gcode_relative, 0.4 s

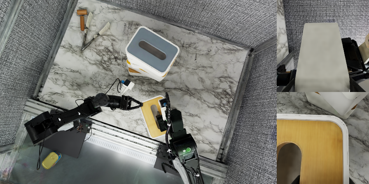R 211 -141 260, 43 36 -83, 63 -77 0, 49. L 207 -27 238, 19 -98 0, 1 1 100, 60. Camera 167 -29 1199, 10 3 -99, 31 -95 0

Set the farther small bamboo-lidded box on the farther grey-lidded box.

T1 G91 G1 X0.5 Y-0.1 Z0.7 A0.1 B-0.2 C-0.2 S34.9
T2 G91 G1 X-0.8 Y0.3 Z-2.2 A0.5 B0.4 C-0.1 S44.1
